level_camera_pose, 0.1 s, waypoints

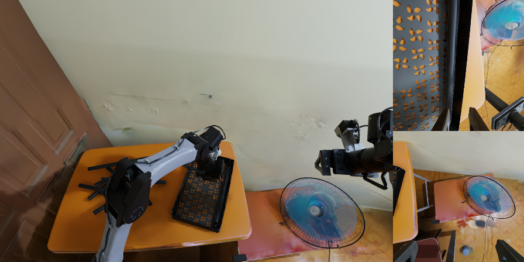R 410 510 342, 4 87 49, 100 -1 -6, 92. L 89 714 413, 46 89 -5, 87 -46 -19, 23. Camera 819, 0 73 69, 100 0 0
R603627335504587549600499494092 L522678353546589495587454481023

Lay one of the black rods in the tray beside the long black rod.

L506678353539592496592461492022
